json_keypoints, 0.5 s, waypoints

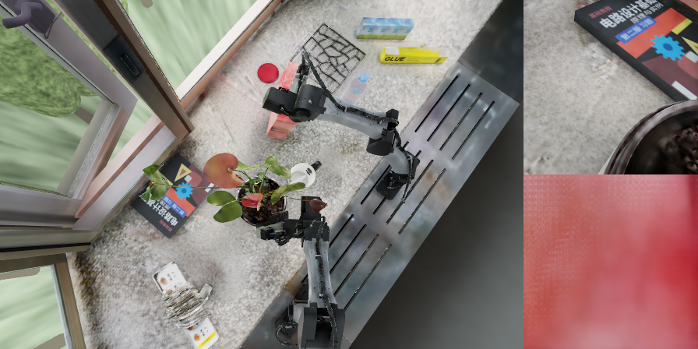R 475 -215 220, 41 -46 -79, -87 -47 -18, 67. L 287 176 160, 73 50 -46, 64 -74 21, 8. Camera 273 191 1168, 11 -15 -98, -78 -63 0
{"right": {"points": [425.9, -159.7, 314.8, 512.7, -194.7, 228.0, 437.3, -235.4, 212.6]}, "left": {"points": [199.4, 115.2, 216.1, 295.8, 165.4, 163.4, 278.1, 185.7, 157.5]}}

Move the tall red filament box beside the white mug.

{"right": {"points": [425.0, -159.2, 317.6, 496.0, -203.7, 228.5, 455.3, -225.8, 219.6]}, "left": {"points": [200.3, 112.4, 213.8, 293.9, 163.4, 157.7, 281.1, 178.1, 153.3]}}
